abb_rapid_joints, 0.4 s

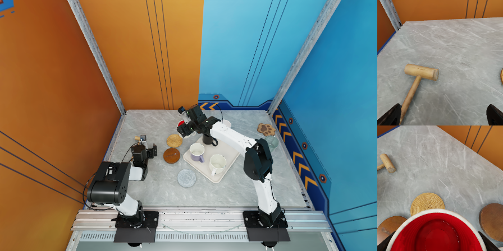R joints 41 123 110 -31 -2 -2, 443 87 187, 53 50 -68, 70 -72 1, 83. L joints -2 90 20 46 -9 1, 378 319 84, 91 13 -40, 10 -99 -9, 93. Camera -129 57 883, 64 0 -77, 0 -100 0
T_ROB_R: MoveAbsJ [40.9,123.3,110.3,-30.5,-2.2,-2.4], vmax, fine, tool0;
T_ROB_R: g_MoveTo 83.3;
T_ROB_L: MoveAbsJ [-1.7,89.6,19.5,46.2,-9.4,1.3], vmax, fine, tool0;
T_ROB_L: g_MoveTo 93.0;

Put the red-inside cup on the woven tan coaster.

T_ROB_R: MoveAbsJ [44.2,144.3,125.8,-28.3,-0.4,0.3], vmax, fine, tool0;
T_ROB_R: g_MoveTo 42.4;
